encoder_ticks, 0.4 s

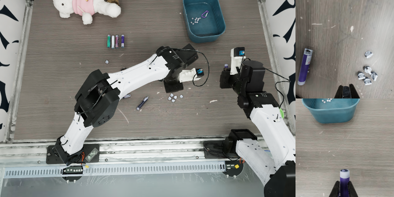R joints 0 55 27 -14 -1 -1, 293 -302 102, 73 1 -68, 2 -100 1, 12. L joints -57 128 108 -59 4 26, 257 -95 55, 4 -18 -98, -99 -14 -2, 11. Camera -44 26 861, 29 -2 -96, -3 -100 1
2050,2679,2352,1886,2039,2035,12,1405,3504,3275,1374,2088,2345,11

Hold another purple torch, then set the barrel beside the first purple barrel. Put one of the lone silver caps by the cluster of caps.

2049,2679,2345,1919,2045,2043,0,1409,3516,3271,1377,2096,2350,0
